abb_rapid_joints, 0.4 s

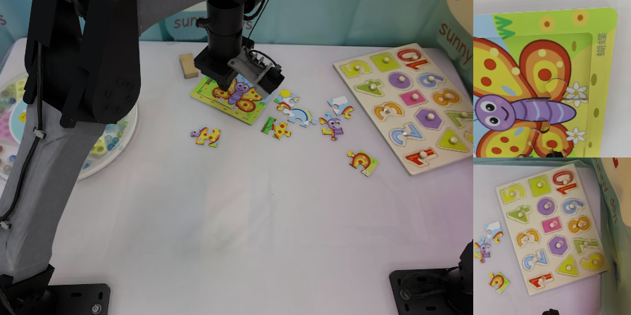R joints -14 76 99 -85 -5 -11, 272 -359 311, 48 -2 -88, -3 -100 0, 0. L joints -35 142 129 -76 0 89, 395 33 37, 2 1 -100, -82 58 -1, 0. Camera -61 44 533, 50 -5 -86, -5 -100 3
T_ROB_R: MoveAbsJ [-14.0,75.9,99.5,-84.6,-5.2,-11.1], vmax, fine, tool0;
T_ROB_R: g_MoveTo 0.0;
T_ROB_L: MoveAbsJ [-35.4,141.6,128.7,-75.9,-0.2,89.4], vmax, fine, tool0;
T_ROB_L: g_MoveTo 0.0;

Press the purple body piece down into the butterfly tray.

T_ROB_L: MoveAbsJ [-36.2,141.8,127.4,-74.6,-0.1,87.8], vmax, fine, tool0;
